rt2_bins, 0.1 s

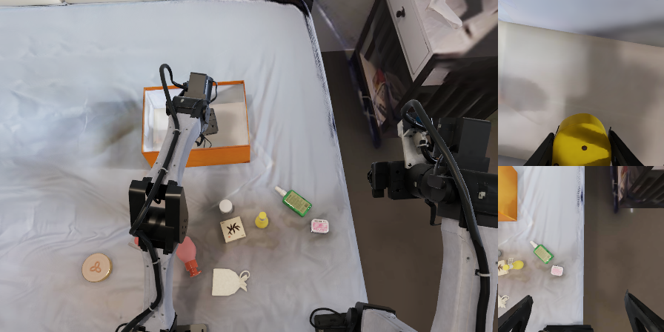R 279 -277 316, 47 0 -88, 1 -100 0, 92. L 546 136 69, 35 7 -93, 18 -98 -1, 50. Camera 49 26 954, 39 -3 -92, -7 -100 0

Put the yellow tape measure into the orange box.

0 128 128 128 128 128 128 0 129 128 123 128 129 128 230
